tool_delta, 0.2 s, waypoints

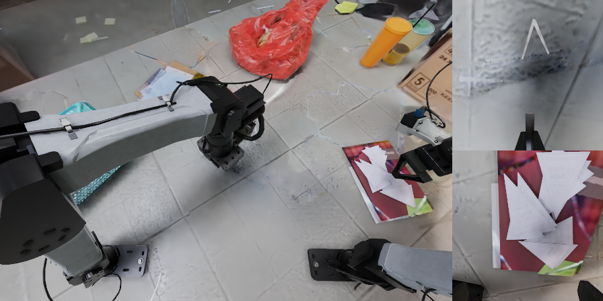R 462 427 153, 0 100 -1, 95 0 30, 92. L -12 477 191, 0 100 -1, 71 -1 -70, 6. Camera 558, 0 90 43, 100 0 0

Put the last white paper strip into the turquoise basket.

R500500501501499500501 L458457470501499501496
